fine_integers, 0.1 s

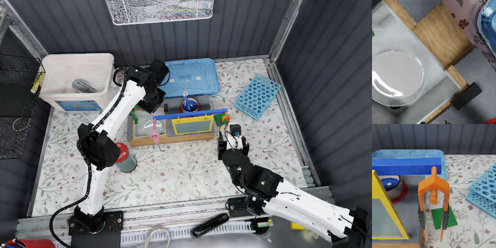R 232 -216 194, 95 -1 -31, 0 -100 1, 50. L 409 50 145, 20 1 -98, 76 -64 15, 13. Camera -91 -49 923, 46 -3 -89, -10 -99 -2
23243,-21621,19380,25314,6,18460,4966,40866,5016,14510,27575,13009,2835,1285

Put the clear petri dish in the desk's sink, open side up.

23241,-21626,19364,25314,7,18457,5012,40250,5342,14177,27597,13019,2837,1201
